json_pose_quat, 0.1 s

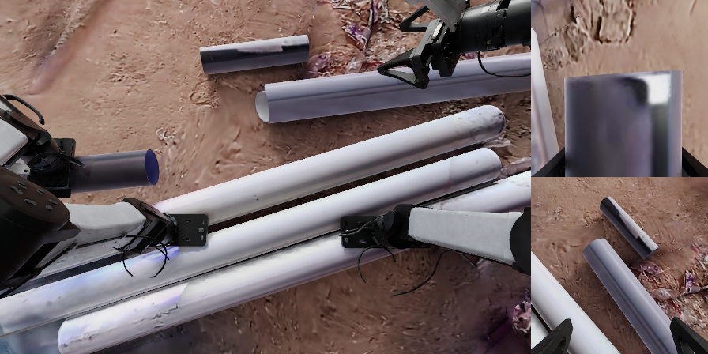R 315 -196 302, 31 58 -75, 88 -47 0, 93. L 118 491 98, -16 39 -91, 98 13 -12, 84. Camera 18 32 687, 18 -2 -98, 1 -100 2
{"right": {"position": [0.315, -0.196, 0.302], "rotation": [0.184, -0.802, -0.482, -0.301], "gripper": 0.093}, "left": {"position": [0.118, 0.491, 0.098], "rotation": [0.196, -0.653, -0.725, -0.092], "gripper": 0.084}}

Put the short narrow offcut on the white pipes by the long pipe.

{"right": {"gripper": 0.095}, "left": {"position": [0.119, 0.491, 0.099], "rotation": [0.195, -0.655, -0.724, -0.095], "gripper": 0.044}}
